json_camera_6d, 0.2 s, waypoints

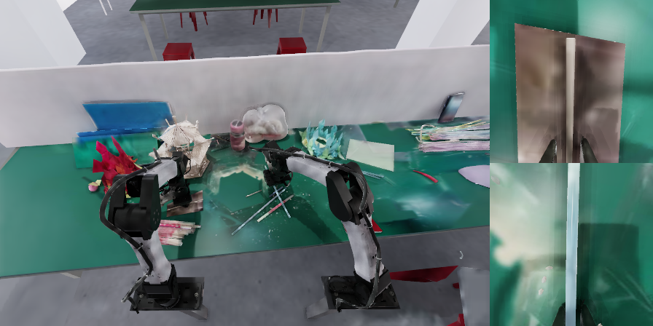R 123 85 972, -7 41 91, 96 -21 17, 9. L -245 167 909, -1 65 76, -33 -72 61, 16. Camera 825, -1 -63 -78
{"right": {"position": [0.123, 0.085, 0.972], "rotation": [-0.262, -0.888, 0.378, 0.963, -0.213, 0.168], "gripper": 0.009}, "left": {"position": [-0.245, 0.167, 0.909], "rotation": [-0.945, 0.243, -0.220, -0.327, -0.724, 0.607], "gripper": 0.016}}

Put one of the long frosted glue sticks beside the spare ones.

{"right": {"position": [0.118, 0.075, 0.959], "rotation": [-0.269, -0.879, 0.393, 0.959, -0.208, 0.192], "gripper": 0.005}, "left": {"position": [-0.246, 0.149, 0.896], "rotation": [-0.949, 0.236, -0.212, -0.317, -0.727, 0.609], "gripper": 0.017}}
